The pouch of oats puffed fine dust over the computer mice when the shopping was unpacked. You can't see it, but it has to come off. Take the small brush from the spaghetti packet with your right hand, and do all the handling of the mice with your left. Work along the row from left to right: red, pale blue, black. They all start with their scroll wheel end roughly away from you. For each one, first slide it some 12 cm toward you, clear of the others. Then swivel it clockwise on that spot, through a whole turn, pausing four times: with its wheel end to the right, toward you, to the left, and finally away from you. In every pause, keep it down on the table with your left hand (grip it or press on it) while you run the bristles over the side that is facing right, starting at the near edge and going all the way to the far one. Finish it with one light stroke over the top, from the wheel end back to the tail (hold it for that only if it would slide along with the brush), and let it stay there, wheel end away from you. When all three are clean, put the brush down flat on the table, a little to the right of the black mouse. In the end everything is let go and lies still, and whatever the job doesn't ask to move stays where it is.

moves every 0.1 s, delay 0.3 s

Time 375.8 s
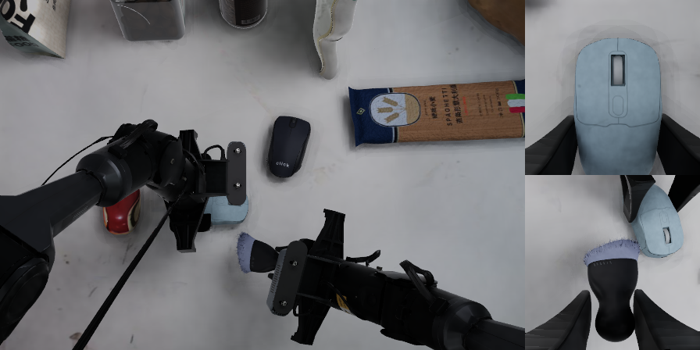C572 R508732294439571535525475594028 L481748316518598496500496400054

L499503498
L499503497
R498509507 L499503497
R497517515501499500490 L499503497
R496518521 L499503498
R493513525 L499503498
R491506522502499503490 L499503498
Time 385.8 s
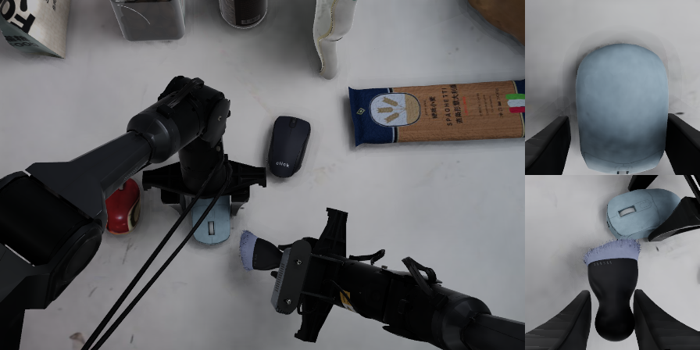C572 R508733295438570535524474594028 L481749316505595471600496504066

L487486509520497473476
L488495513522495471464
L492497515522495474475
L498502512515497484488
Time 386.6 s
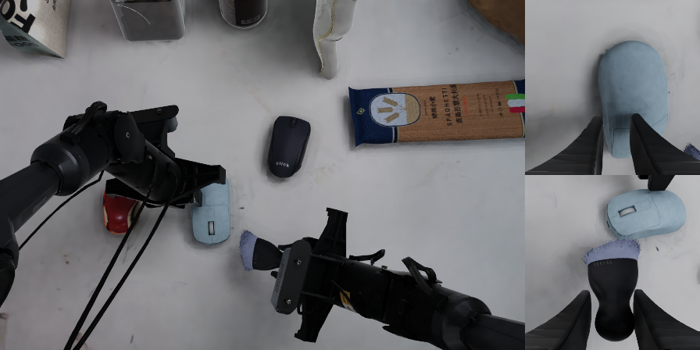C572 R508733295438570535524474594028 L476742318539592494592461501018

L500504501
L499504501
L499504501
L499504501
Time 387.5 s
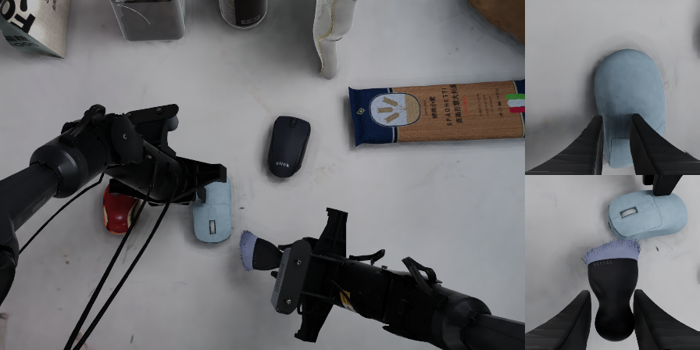C572 R508733295438570535524474594028 L477743319542591497591458501018

L498503500
L499503499
L499503499
R495507502 L499503499
R490513505 L499503499
R484512507 L499503500
R480506509 L498503500
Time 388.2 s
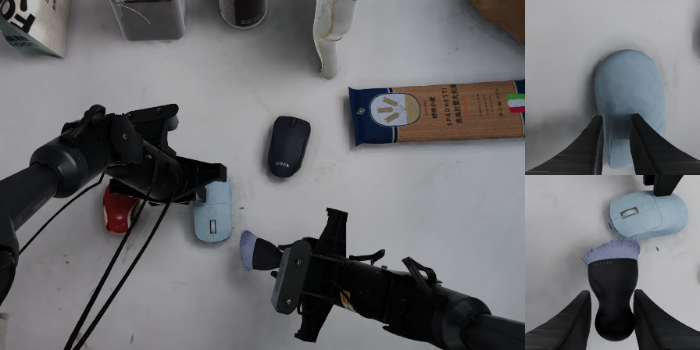C572 R509734295439571535524475594028 L477743319542591497591458501018

R482501508502501502490 L498503500
R485498507502501502490 L499503499
R492497509 L499503499
R497497511 L499503499
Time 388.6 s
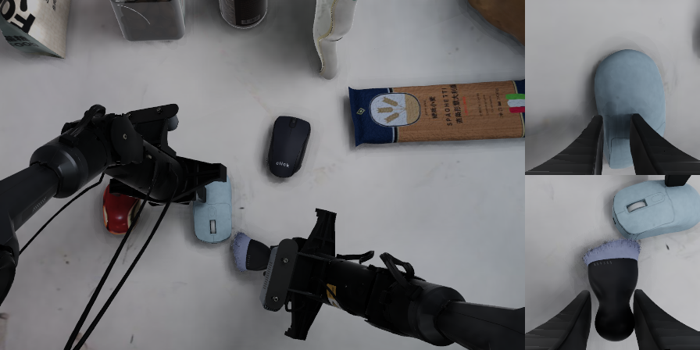C572 R505739296440573534524475594028 L477743319542591497591458501018

R499496516 L499503499
R500496520 L499503499
R499495524 L498503499
R498495525 L498503499
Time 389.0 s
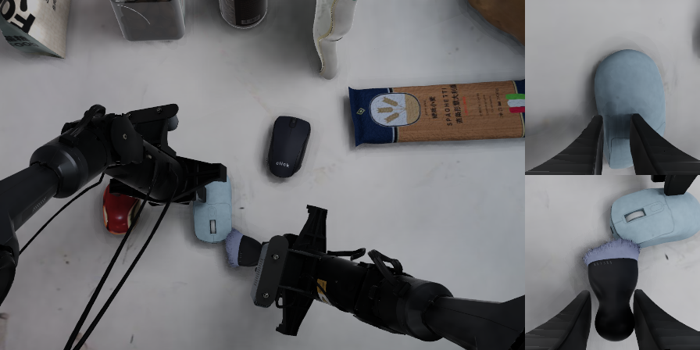C572 R503740298440572535524475594028 L477743319542591497591458501018

R497495525 L498503499
R495494526 L499503499
R495494527 L499503498
R494493527 L499503498
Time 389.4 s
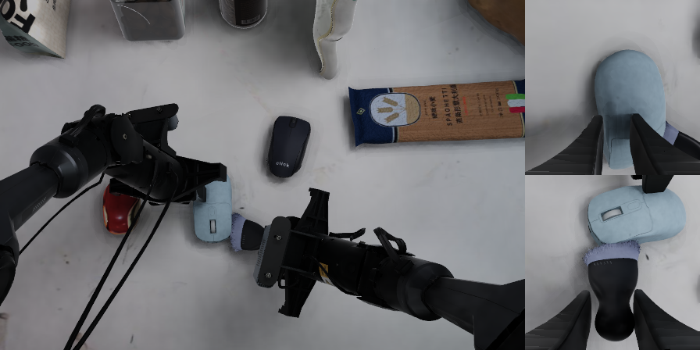C572 R504740304441573535524475594028 L477743319542591497591458501018

R494493526 L499503499
R494493527 L499503499
R493493526501500503490 L498503499
R493493525501500503490 L498503499
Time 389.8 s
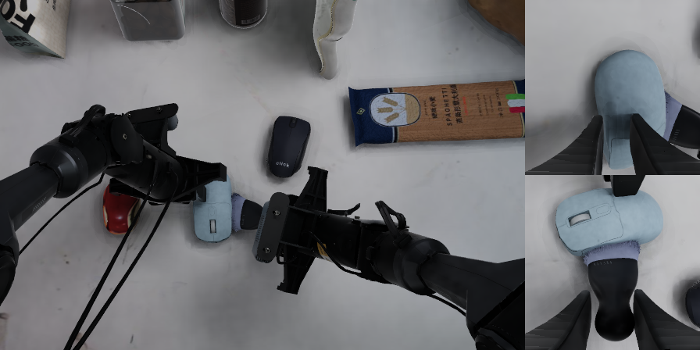C572 R504740311441573535524475594028 L477743319542591497591458501018

R492492525501500503490 L499503499
R490492525501500503490 L499503498
R489492522501499503490 L499503498
R489492519501499503490 L499503498
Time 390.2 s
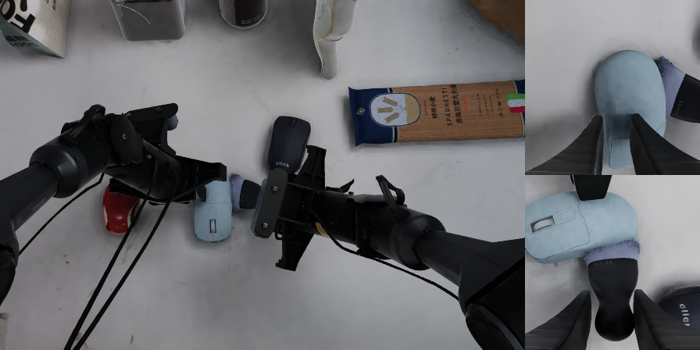C572 R503740319441573535525475594028 L477743320542591497591458501018

R488493515500499503490 L499503498
R488494512 L499503498
R495495513 L498498498
R502496515 L497493498
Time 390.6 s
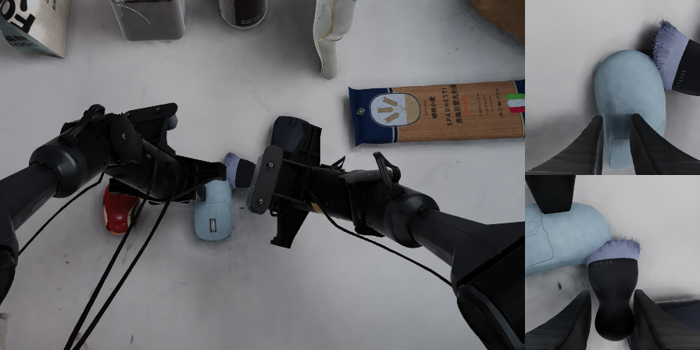C572 R502739326441572536525474593028 L477743320542590498591458501018

R511493503 L494482498
R518489493 L492470497
R522485472 L494470498
R524483456 L499473500502501500500
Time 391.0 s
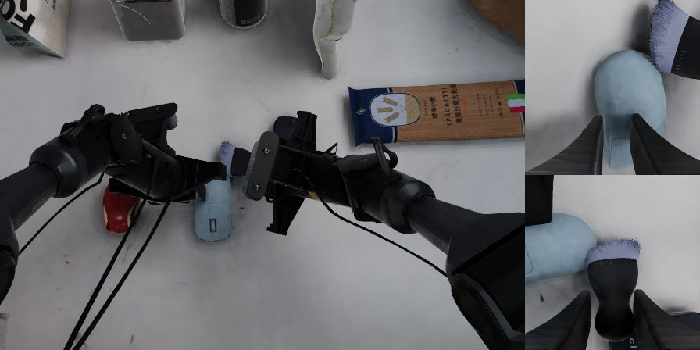C572 R501739330440572535524474593028 L476743320542591498591458501018

R521485447 L505482500505500505500
R516487444 L509487498507499510500
R509491443 L514491496511498517530
R506495444 L517492497515497522530
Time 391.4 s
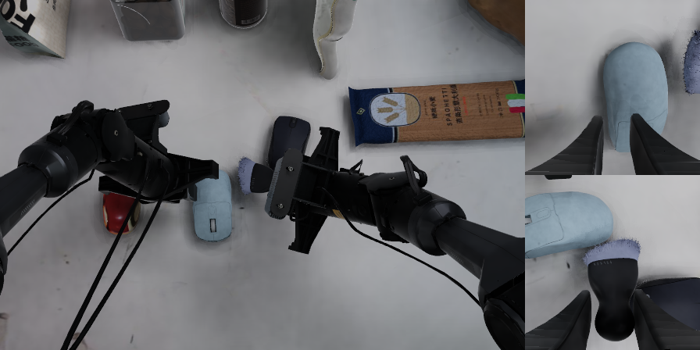C572 R509736320440572535525475594028 L474740319540592496592460502018

R500500457 L517491499516497522540
R495503470 L516490501516498520532
R496502485 L511491503511498514518
R499499494 L505491503507498508500
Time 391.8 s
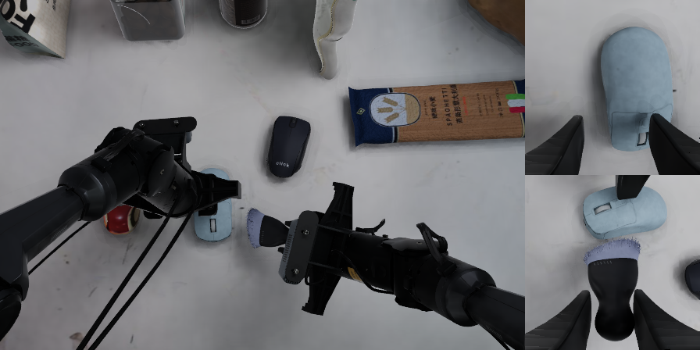C572 R511733301439571534524475594028 L477741315519598505598481500053

R501498499 L501490503504498504500
R502498499 L500489503502499502500
R502498499 L501489503
R502498499 L501489502
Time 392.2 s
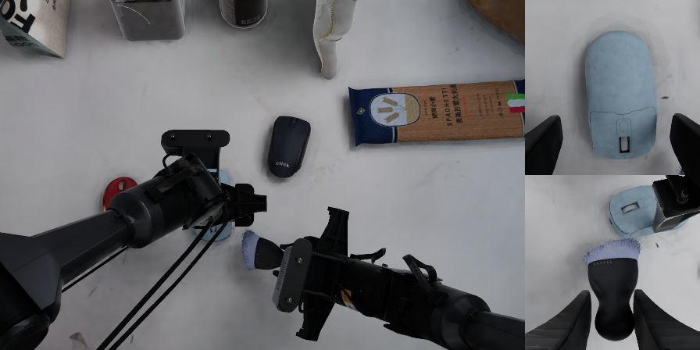C572 R509734295439571535524475594028 L481741315505599516600495499077

L501489502
L501490502
L501492502
L501494502
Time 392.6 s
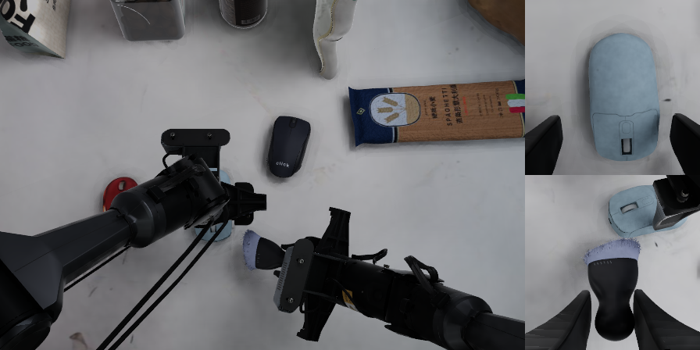C572 R509734295439571535525475594028 L481741315504599516600496500077

L501496501
L501498500
hold
hold
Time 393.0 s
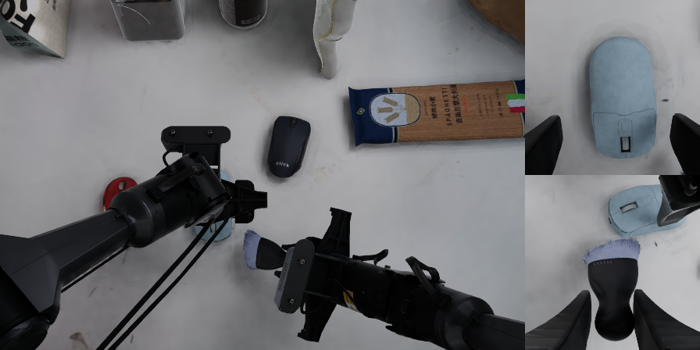C572 R510734295439571535525475593028 L481739315503598517600497500077

hold
L502502503500497499500
L504505505500495499500
L504514505500495500500
L502523504500496500500
L500528501
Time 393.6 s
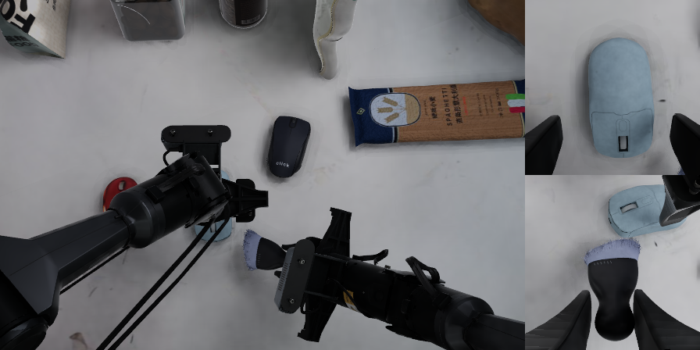C572 R510734295439571535525475593028 L482739316504598518600496501077

L501528501
L500522499
L499516498
L499511498499501501484
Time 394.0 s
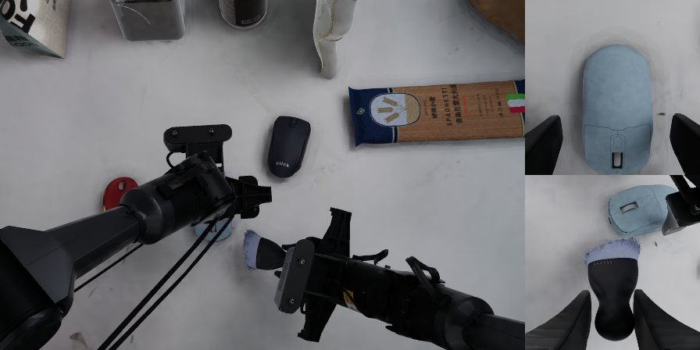C572 R510734295439571535525475593028 L482743317503598519600496506077

L499509498499501501484
L499508498499501501492
L499507498
L499507498
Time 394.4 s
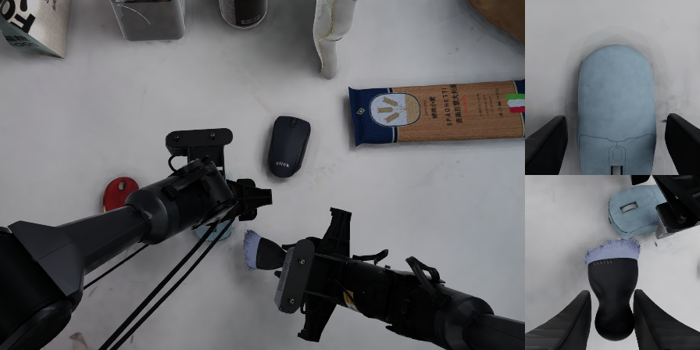C572 R510734295439571535525475593028 L482746317503598519600496506066

L499506498
L499504498499500500484
L499502499499500500484
L500501499500500500492
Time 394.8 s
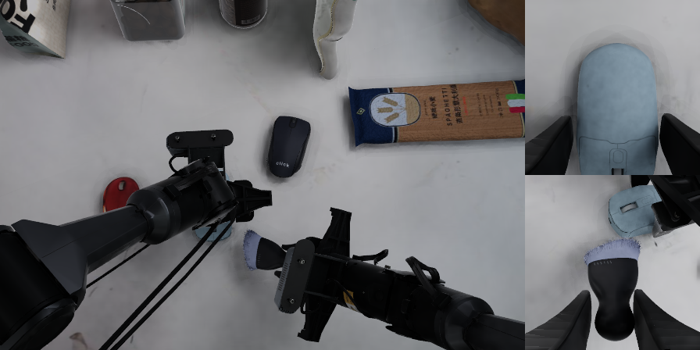C572 R510734295439571535525475593028 L482747317503598518600496505062

L500501499500500500492
L500501499500500500492
L499500499500508500490
L498499499500517500490
L496499498500537500490
L494499497499553501490
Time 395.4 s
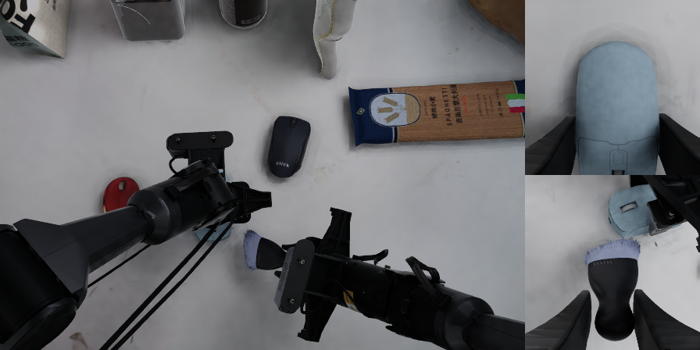C572 R510734295439571535525475593028 L482748317503598518600496505055

L492499498499564501490
L494499498500565501490
L496500497500548500490
L496499497500551500490
